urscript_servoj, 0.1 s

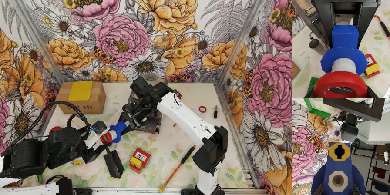R joints 43 106 110 -76 -56 96, 189 58 304, -42 74 -53, -76 -60 -23, 32. L joints -66 49 69 -60 -20 0, 143 115 322, 61 -53 -59, -76 -61 -22, 60. Camera -124 -52 883, 64 1 -77, 1 -100 -1
servoj([0.7464, 1.8428, 1.9202, -1.3309, -0.9815, 1.6817]) # right
rq_move(170) # right
servoj([-1.1446, 0.8513, 1.2044, -1.0494, -0.3455, 0.0050]) # left
rq_move(96) # left

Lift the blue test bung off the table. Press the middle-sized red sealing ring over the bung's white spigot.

rq_move(255) # right
servoj([-1.1316, 0.8483, 1.1827, -1.0212, -0.3098, 0.0230]) # left
rq_move(203) # left
